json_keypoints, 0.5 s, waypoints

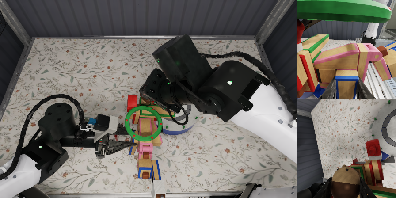R 269 -8 266, 42 48 -77, -21 -78 -60, 41. L 168 37 202, -1 -99 -13, -100 0 2, 31. Camera 3 4 709, 49 -2 -87, -1 -100 2
{"right": {"points": [218.7, -65.6, 358.7, 275.1, 15.9, 284.4, 262.4, -31.7, 247.9]}, "left": {"points": [168.6, 155.7, 216.9, 142.6, 36.8, 202.1, 193.2, 36.6, 201.2]}}

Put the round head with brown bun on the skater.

{"right": {"points": [220.3, -63.9, 348.5, 270.3, -1.2, 258.6, 265.8, -17.2, 247.2]}, "left": {"points": [168.3, 155.8, 222.5, 156.9, 36.8, 208.7, 176.8, 36.5, 208.9]}}
